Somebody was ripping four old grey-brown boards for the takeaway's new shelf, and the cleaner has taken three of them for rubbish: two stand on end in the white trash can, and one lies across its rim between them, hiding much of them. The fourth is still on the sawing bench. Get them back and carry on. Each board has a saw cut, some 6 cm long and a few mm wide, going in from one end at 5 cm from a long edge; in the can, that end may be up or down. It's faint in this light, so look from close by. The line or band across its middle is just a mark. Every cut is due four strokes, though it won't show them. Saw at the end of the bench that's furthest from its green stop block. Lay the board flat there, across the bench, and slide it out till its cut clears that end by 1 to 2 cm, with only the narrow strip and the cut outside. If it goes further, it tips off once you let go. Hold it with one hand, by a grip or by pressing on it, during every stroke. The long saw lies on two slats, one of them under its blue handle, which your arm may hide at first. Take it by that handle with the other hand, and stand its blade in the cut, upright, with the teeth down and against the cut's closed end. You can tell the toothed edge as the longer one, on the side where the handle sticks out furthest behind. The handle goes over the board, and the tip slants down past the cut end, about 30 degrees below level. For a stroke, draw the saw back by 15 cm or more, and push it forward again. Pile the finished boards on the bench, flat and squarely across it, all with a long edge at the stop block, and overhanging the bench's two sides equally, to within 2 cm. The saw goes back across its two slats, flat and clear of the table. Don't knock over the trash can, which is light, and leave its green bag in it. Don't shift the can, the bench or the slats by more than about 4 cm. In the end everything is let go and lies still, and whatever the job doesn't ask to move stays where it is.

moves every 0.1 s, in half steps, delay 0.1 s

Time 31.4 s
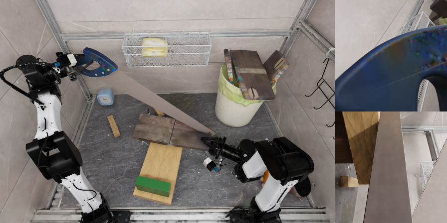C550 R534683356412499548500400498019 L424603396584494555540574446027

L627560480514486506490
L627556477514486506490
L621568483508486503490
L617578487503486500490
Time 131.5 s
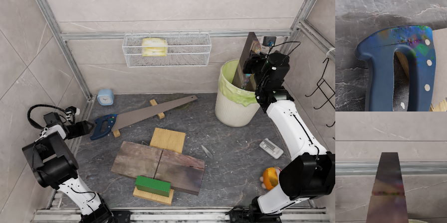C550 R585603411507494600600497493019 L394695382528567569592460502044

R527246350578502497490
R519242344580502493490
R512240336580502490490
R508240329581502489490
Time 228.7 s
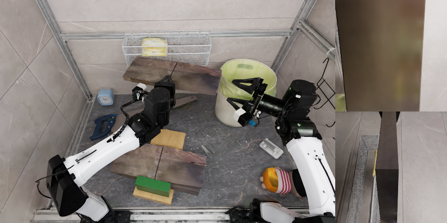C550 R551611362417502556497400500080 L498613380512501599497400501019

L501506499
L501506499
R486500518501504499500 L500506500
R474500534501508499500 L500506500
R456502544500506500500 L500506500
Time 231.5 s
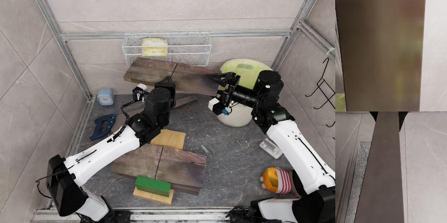C550 R533612374417504555497400502051 L498614380513502599498400502019

R500502500500500500460
R500502500500500500468
R500500500500500500481
R500502500499500501481
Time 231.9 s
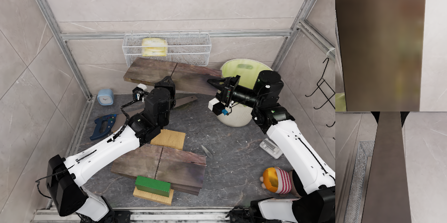C550 R533612374417504555496400501019 L498613380513502599497400502019

R500502500499500501481
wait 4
L500504500500500503540
L500504500501500501540
L500512500500500503540
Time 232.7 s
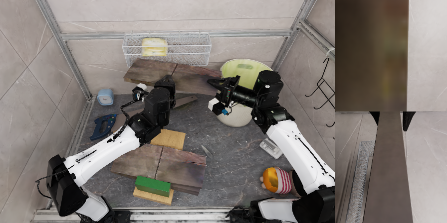C550 R533614374417505555497400505019 L498612380513500599496400501042

R500480497510500499490 L500524500496500504524
R502476496513500499490 L497528497493498504518
R502474496516500499490 L495538494490496507507
R502472496516500499490 L489542467488494508500
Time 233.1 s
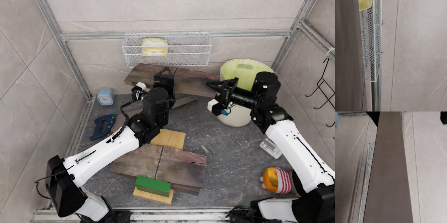C550 R533616374417508555497400509019 L497610380512497599494400497080

R503474497514500501490 L485542438488492511500
R503474497513500502490 L489540413487496512500
R503474497511500501490 L491542406486498515500
R502478496508500500490 L489558427483508523472
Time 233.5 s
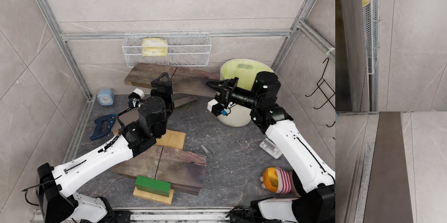C550 R533615374417506555496400505019 L496608366514494599491400496081

R502482496507500502490 L483576448481516533472
R500482494 L460622479474526552485
R500482494 L443656500468534569500
R500482494 L428684516464534580500
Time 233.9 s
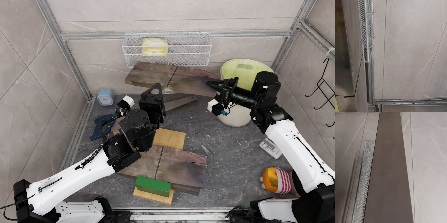C550 R533615374417506556495400505019 L488608358521494598496400494053

R500482494 L431696516460536584500
R499484493 L441710521456538585500
R499486493 L442718525451538584500
R499488493 L436716528450538579500
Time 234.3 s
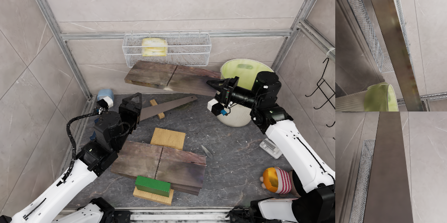C550 R533615374417505556496400503019 L469624363527507596527404499053

R500490494 L429710523448538574500
R499486493504498502490 L420698521450538567500
R497482494505498503490 L415692519449538559500
R502500485512496505490 L406690515447536552500
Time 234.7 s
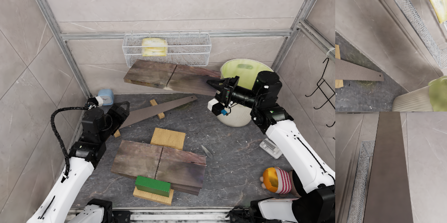C550 R533613374417504555496400502019 L451643370527528592559419507053

R506520476517492507490 L400680509449536545500
R512574462516490509490 L394668504454536538500
R517622456514488509490 L391650501459536532500
R521660457507490507490 L391634498463538528500
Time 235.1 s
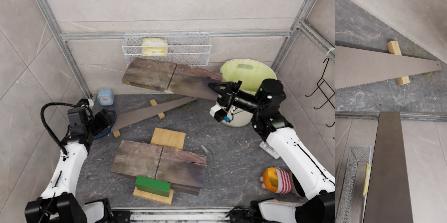C550 R534616368414495551501400492019 L428663375525548584578439512053

R521668460505492506490 L393630494466538525500
R521660457508498506490 L398636491463538522500
R523652450511500506490 L404642486461536519500
R518650463507504502490 L424642493461532511500
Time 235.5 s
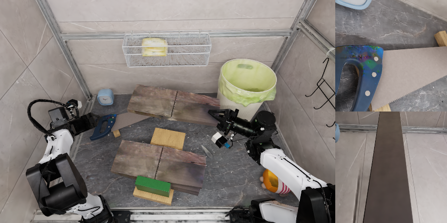C550 R537643359411492546504400491019 L405677380523560577590457507053

R515658478499506499490 L439640495463526504500
R513648499483508496490 L478622496466518492500
R512634508473512494490 L506604495470508481500
R512588508480512496490 L522576483473502479500
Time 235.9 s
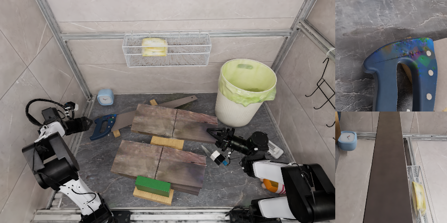C550 R537665355410493543504400493019 L391691385523568570595468500053

R511556506486512496490 L524558479476500479500
R512544505489512497490 L521550476477500480500
R512548505486512496490 L523550474477500480500
R511550506483512496490 L524552473476498479500
